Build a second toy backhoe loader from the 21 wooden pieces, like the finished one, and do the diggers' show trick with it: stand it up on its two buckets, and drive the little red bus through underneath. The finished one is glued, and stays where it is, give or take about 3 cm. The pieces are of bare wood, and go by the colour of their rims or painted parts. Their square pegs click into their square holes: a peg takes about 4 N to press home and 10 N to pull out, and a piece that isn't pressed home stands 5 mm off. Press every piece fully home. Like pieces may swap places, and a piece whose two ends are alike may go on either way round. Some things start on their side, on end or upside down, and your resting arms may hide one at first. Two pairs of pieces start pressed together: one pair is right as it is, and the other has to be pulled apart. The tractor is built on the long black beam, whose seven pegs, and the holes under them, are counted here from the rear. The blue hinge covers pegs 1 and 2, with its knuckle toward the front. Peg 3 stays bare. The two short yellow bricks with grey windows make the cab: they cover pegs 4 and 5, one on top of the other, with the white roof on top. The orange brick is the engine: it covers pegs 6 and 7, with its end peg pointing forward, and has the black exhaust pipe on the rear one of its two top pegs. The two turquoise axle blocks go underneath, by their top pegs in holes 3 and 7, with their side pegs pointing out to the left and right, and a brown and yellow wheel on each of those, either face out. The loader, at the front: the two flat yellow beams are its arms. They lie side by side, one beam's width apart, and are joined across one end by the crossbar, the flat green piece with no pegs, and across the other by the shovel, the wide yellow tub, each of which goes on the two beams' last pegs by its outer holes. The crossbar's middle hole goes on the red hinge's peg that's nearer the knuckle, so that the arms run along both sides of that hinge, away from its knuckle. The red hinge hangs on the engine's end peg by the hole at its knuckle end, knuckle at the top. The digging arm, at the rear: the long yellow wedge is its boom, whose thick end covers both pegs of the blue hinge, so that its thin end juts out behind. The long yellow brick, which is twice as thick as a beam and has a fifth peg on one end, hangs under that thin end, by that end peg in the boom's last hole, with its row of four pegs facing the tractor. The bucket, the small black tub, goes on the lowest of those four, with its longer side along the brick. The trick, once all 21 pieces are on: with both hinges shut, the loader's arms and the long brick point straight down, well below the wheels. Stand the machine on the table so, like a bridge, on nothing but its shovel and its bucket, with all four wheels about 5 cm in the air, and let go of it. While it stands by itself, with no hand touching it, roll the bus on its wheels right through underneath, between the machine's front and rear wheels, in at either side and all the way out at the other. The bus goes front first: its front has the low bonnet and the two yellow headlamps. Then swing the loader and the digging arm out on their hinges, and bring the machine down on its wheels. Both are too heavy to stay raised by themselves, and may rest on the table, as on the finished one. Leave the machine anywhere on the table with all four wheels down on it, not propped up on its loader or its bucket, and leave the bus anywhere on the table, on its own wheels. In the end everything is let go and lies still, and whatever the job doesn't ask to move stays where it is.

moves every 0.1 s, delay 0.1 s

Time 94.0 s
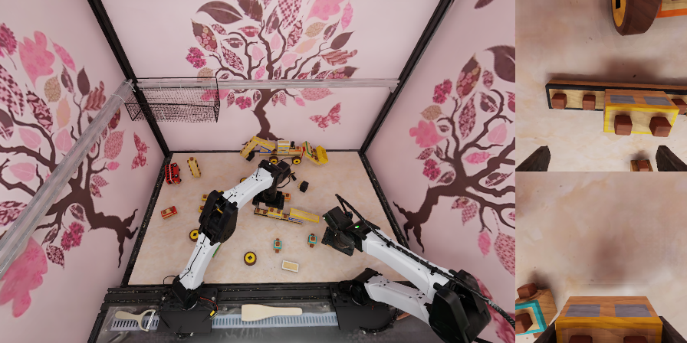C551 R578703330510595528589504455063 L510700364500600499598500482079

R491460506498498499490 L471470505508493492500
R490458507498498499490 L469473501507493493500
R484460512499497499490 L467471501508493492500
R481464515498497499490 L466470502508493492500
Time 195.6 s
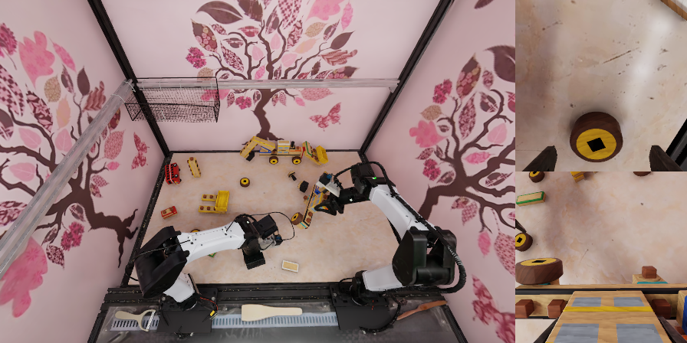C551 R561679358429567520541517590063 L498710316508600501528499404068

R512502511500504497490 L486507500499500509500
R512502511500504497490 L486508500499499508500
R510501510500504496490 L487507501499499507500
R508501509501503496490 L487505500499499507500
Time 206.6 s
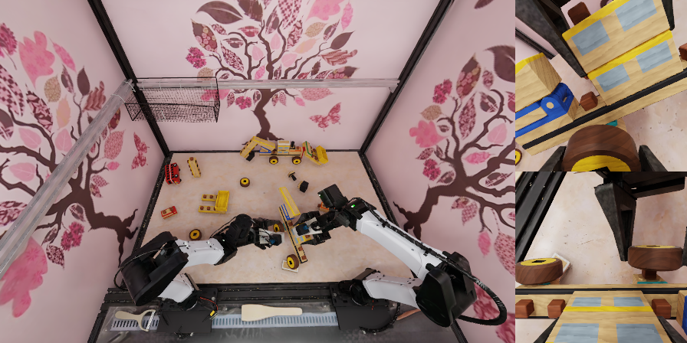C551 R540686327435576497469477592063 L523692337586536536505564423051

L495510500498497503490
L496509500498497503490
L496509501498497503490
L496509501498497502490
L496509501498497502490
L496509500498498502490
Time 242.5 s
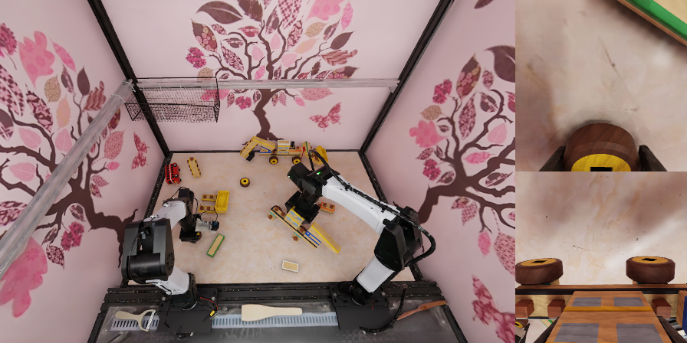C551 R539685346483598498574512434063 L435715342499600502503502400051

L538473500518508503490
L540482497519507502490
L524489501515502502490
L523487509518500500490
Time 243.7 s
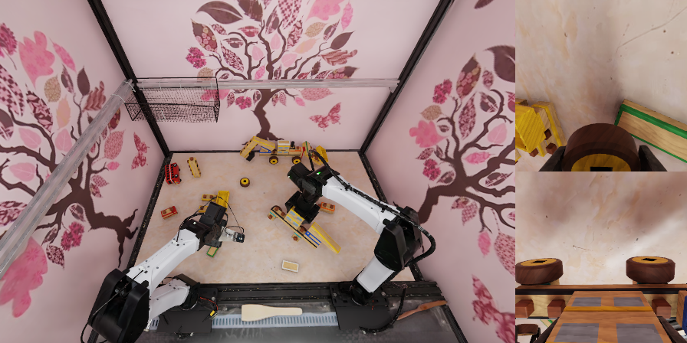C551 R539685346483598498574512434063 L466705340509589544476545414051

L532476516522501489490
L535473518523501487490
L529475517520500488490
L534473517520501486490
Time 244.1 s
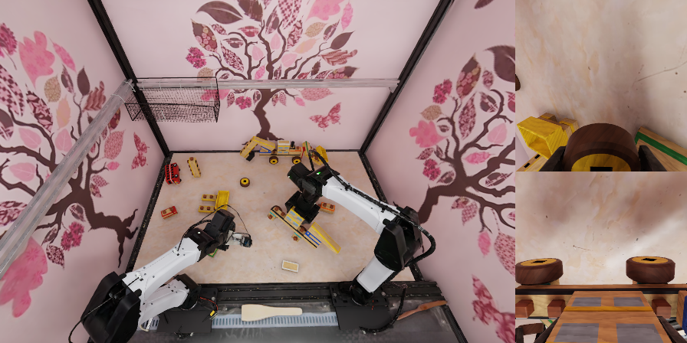C551 R539685346483598498574512434063 L476703339519582554471557423051

L538472518521501483490
L545470517523503480490
L550467516524505477490
L550462518523505474490
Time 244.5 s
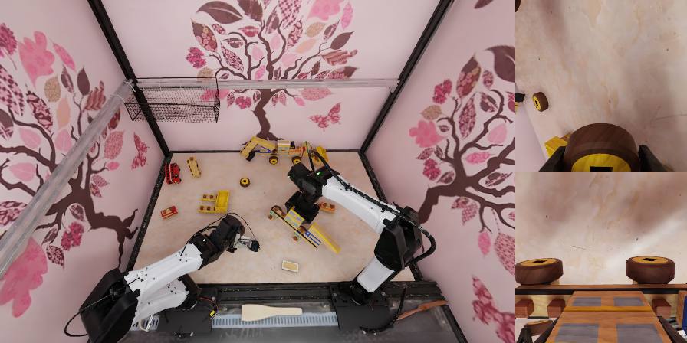C551 R539685346483598498574512434063 L484702340529574561472568432051

L551458518523505472490
L551457519521505471490
L549457518519505472490
L538459517516503475490
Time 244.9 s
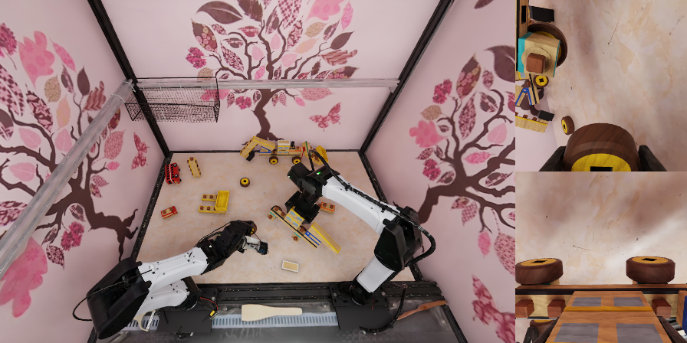C551 R539685346483598498574512434063 L498700342546558567478581445051

L531459519513501478490
L526461521511499481490
L523464522509499484490
L521463521509498485490
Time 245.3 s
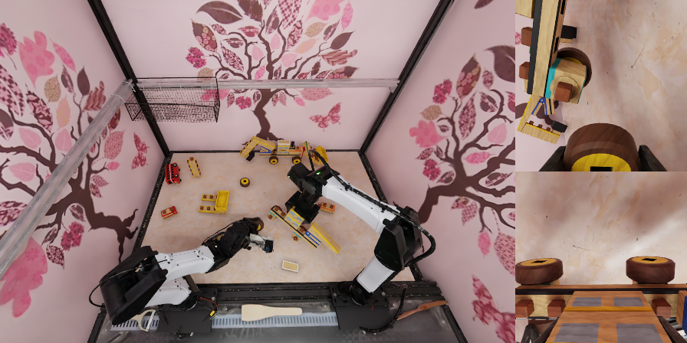C551 R539685346483598498574512434063 L503699344552551569483585450050

L519462516508499485490
L515465513508499487490
L511471509506499488490
L510475507505499490490
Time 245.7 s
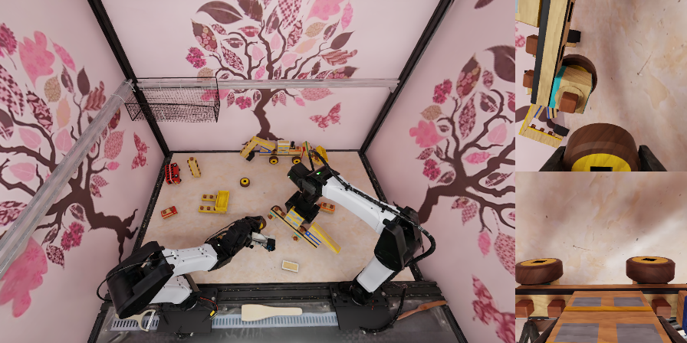C551 R539685346483598498574512434063 L505698346553549569485586451050

L509477507505499490490
L509477507505499490490
L509477507505499490490
L510477506505499490490
L510477506505499490490
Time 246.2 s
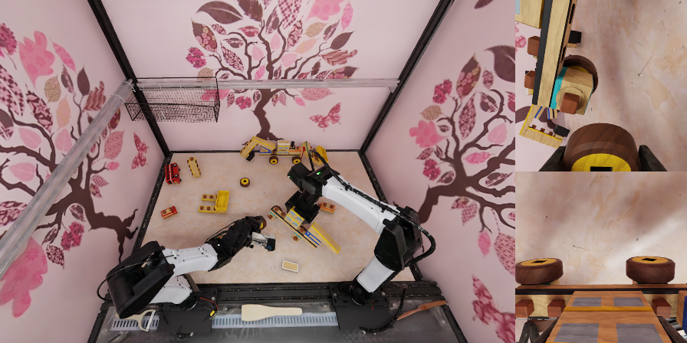C551 R539685346483598498574512434063 L505698346554549569485586451051

L510477507505499490490
L510477507505499490490
L510477507505499490490
L509476507505499490490
L509476507505499490490
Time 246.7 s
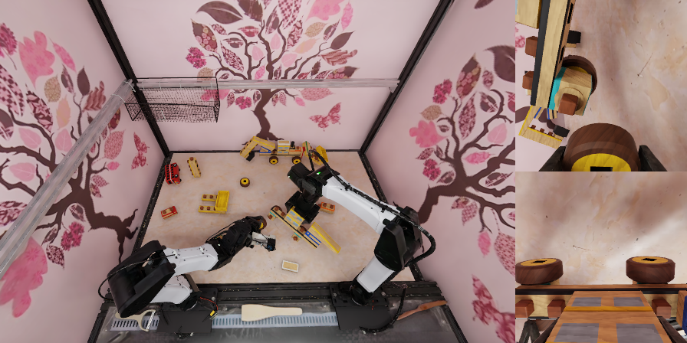C551 R539685346483598498574512434063 L505699346554549569485586451051

L509476507505499490490
L509477506505499491490
L507480505504499492490
L506484504503499494490
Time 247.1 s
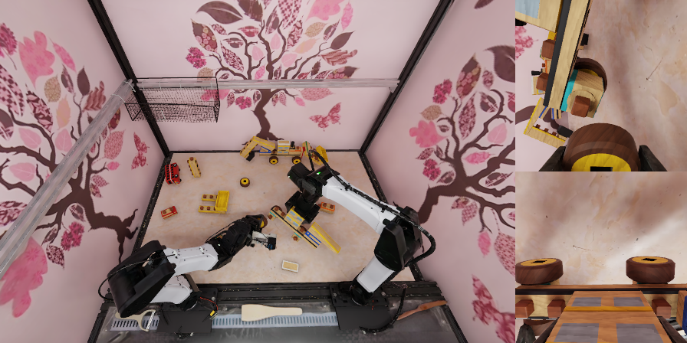C551 R539685346483598498574512434063 L506696347555545570489587453051

L504488503502500496490
L503491502
L502494501
L501497501
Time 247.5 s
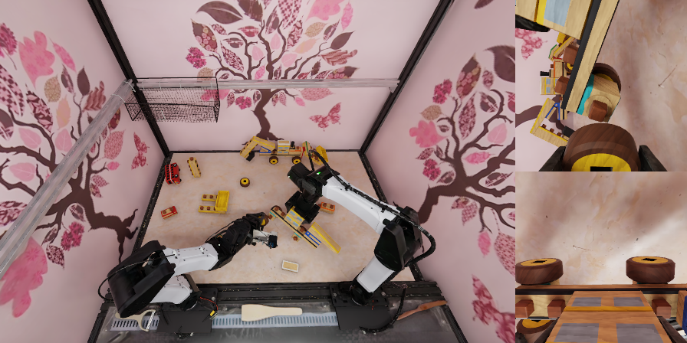C551 R539685346483598498574512434063 L508693348557541571493589454051

hold
hold
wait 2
L504495502505502504490
L510488503510504507490
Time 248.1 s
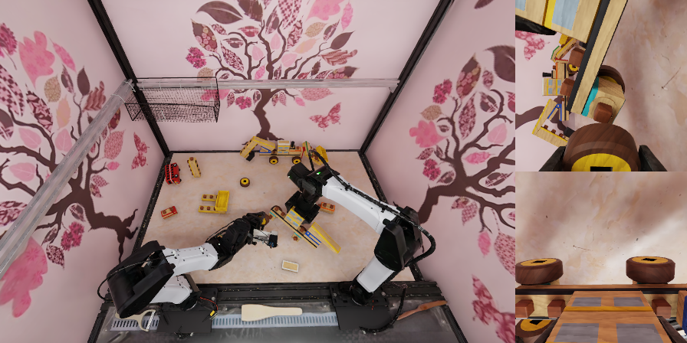C551 R539685346483598498574512434063 L508692348557541571493589455051

L512489503513506511490
L510495501514506515490
L505503501513506518490
L503508501513505520490
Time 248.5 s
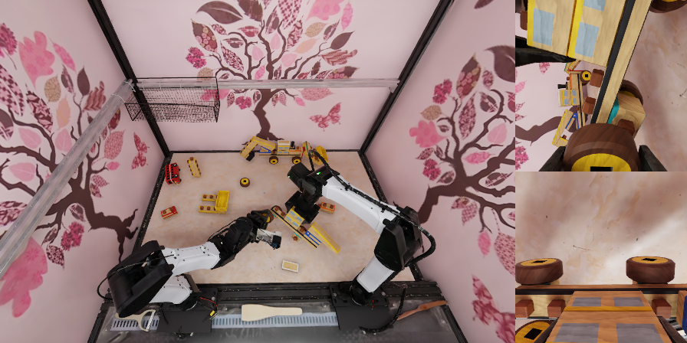C551 R539685346483598498574512434063 L513687347560536571483593467051

L501512501509503516490
L499516500505502513490
L496516501502500510490
L495515501501499508490
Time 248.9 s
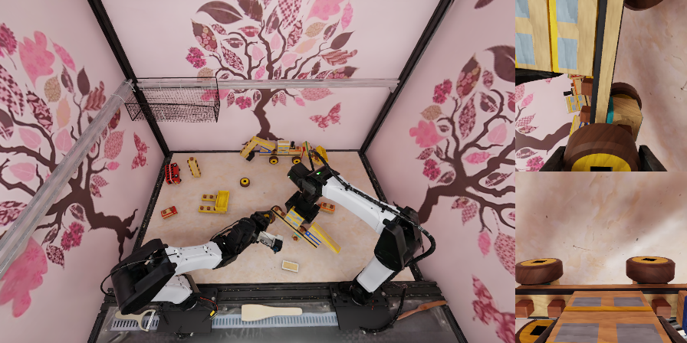C551 R539685346483598498574512434063 L514689347560537571473593474051

L495517500500499507490
L495517500500499507490
L495516499500499506490
L496514499500499505490
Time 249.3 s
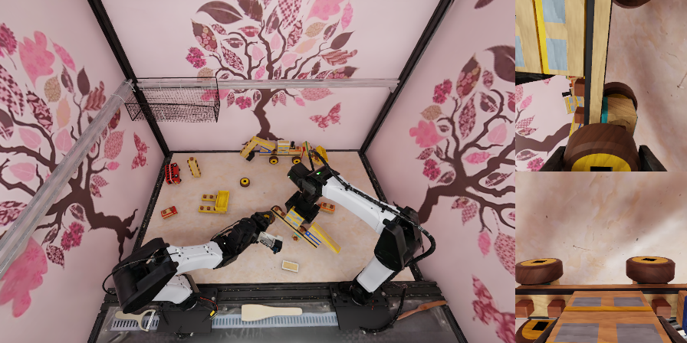C551 R539685346483598498574512434063 L514690347559538571471592475051

L496513499500499505490
L496514499500499505490
L496514499500499505490
L496512499499499504490
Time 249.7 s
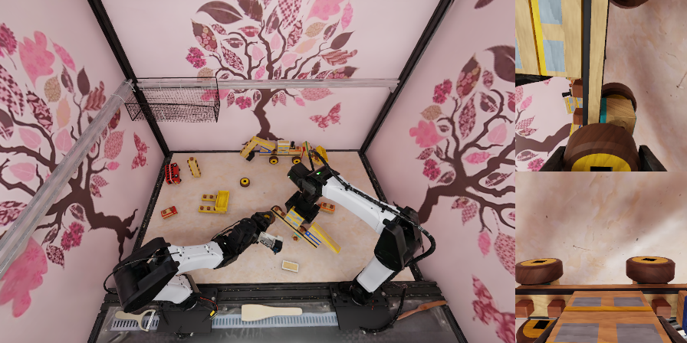C551 R539685346483598498574512434063 L514691347559539571469592475051

L496509498499500503490
L497507498
L498505498
L499503499
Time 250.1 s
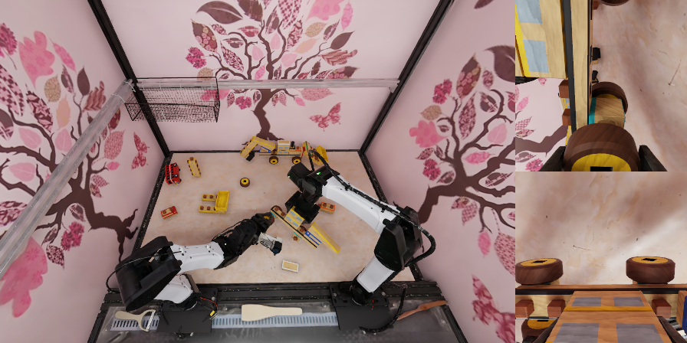C551 R539685346483598498574512434063 L513692347558540571468591475051

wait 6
L500502499
L500502499
L499502500500499501490
L499501502
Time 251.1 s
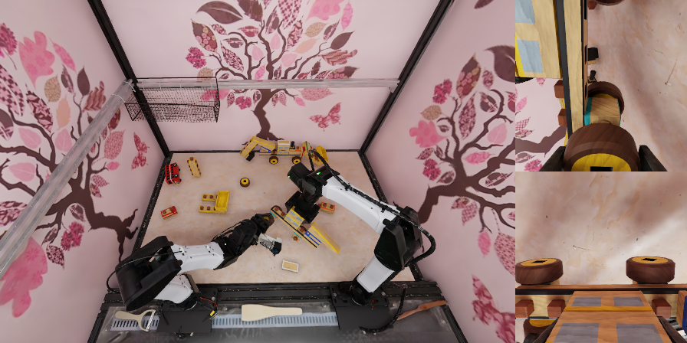C551 R539685346483598498574512434063 L513693347557541571467591474051

L499500502
L500500502
L500499502
L500499502
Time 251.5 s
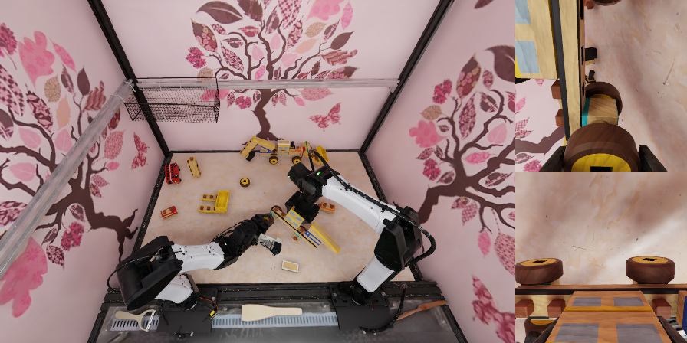C551 R539685346483598498574512434063 L513694347557542571466591474051

L500498503
L500498503
L501498503
L502498503
L502497503
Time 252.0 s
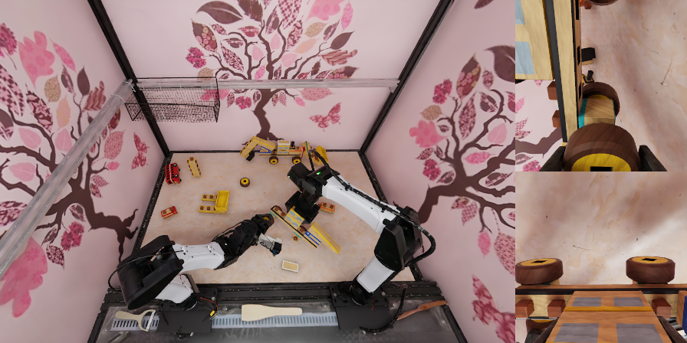C551 R539685346483598498574512434063 L513694347557542571466590474051

L502496503
L503495503
L503495503
L504495503
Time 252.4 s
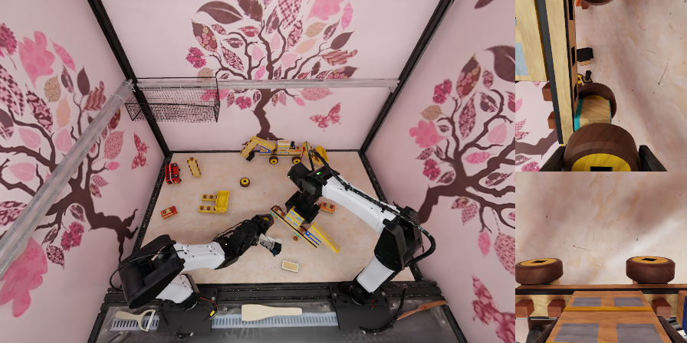C551 R539685346483598498574512434063 L513695347556543571465590473051

L504494503
L504494503
L504494503
L504494503
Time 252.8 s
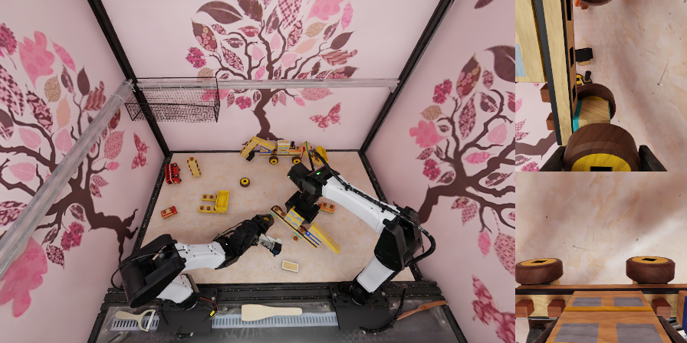C551 R539685346483599498574511434063 L513695347556543571465590473051

L503495503
L503496503
L502498502
R498499498 L506495506501500498490
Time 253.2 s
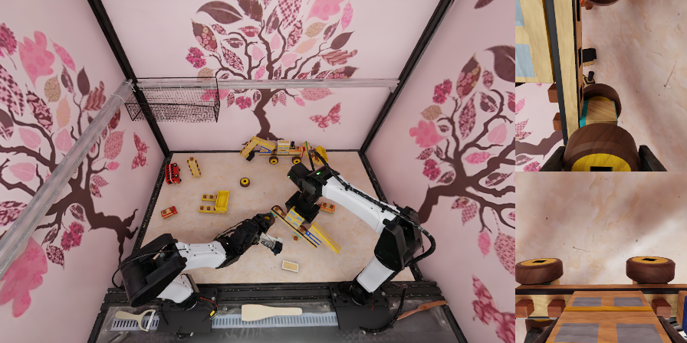C551 R539685346483599498574511434063 L514694348557542571466590474051

R497499497 L511490511502500496490
R496499496498499502490 L507496508501500498490
R493498494497498504490 L501502503500500499490
R490497491496496506490 L496505500
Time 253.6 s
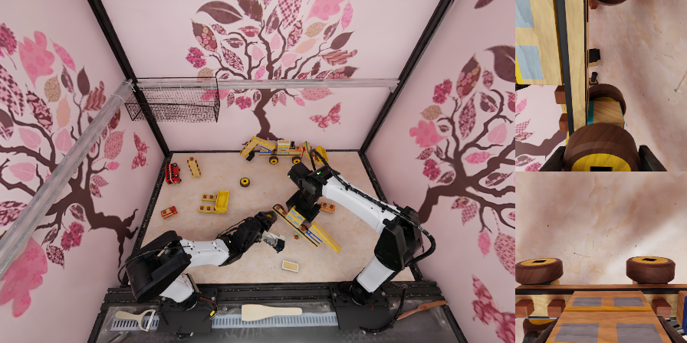C551 R540685347485599500573511433063 L516693350557540572467591475051

R488497489496495506490 L496506500
R486496487495494507490 L496506499
R484495484494493509490 L496507499
R484495484494493508490 L496507499
R485495484494493508490 L496507499
R485495484494493508490 L497507499
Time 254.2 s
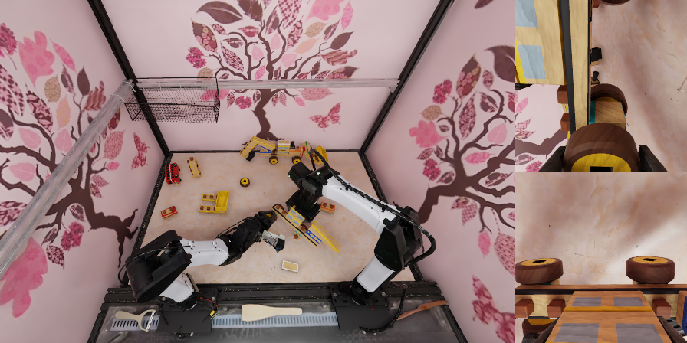C551 R540685348485599501573512433063 L516693350557540572468591475051

R485495484494493508490 L497507498
R485495484493493508490 L498506498
R485495484493493508490 L497506498
R485495484494494508490 L498506498498500503490
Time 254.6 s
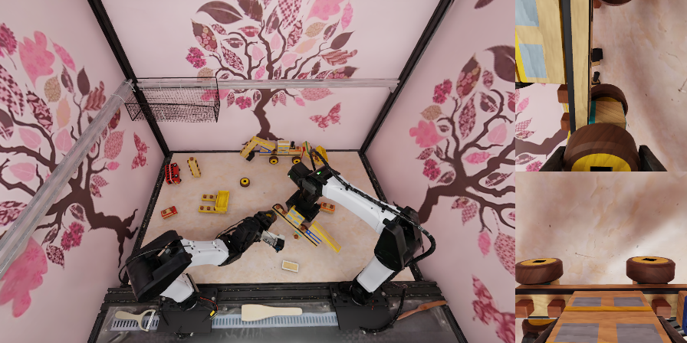C551 R540685348485599501573512433063 L516693350558539572469592476051

R485495484494494508490 L498506499
R485495485494494508490 L498505499
R485495486494495508490 L499503500
R488496490496497507490 L500501499
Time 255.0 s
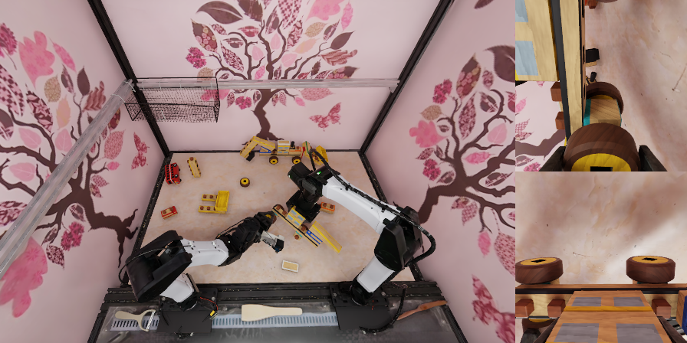C551 R540685347485599500574511434063 L515694350557541571467591475051

R491497493497498506490
R493497495497499505490 L501500498
R495498497498500504490 L501500498
R496498498498500503490 L501500498500500500490
R497499499498500503490 L499499496
R497500499498501503490 L497498493
R497500499498501502490 L497498493
R498500500498501502490 L497498494
